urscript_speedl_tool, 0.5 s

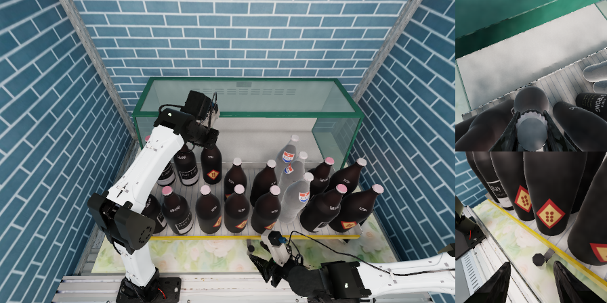R 105 660 150, -70 46 55, 68 20 70, 55. L -59 506 484, 24 81 54, 91 0 -40, 29. Camera 798, 1 76 65, 100 -1 0

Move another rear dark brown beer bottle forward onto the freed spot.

speedl(in_tool([0.000, 0.000, 0.000, 0.00, 0.00, 0.00]), a=5) # right
rq_move(101) # right
speedl(in_tool([0.001, 0.012, -0.044, -0.02, 0.04, 0.02]), a=5) # left
rq_move(255) # left
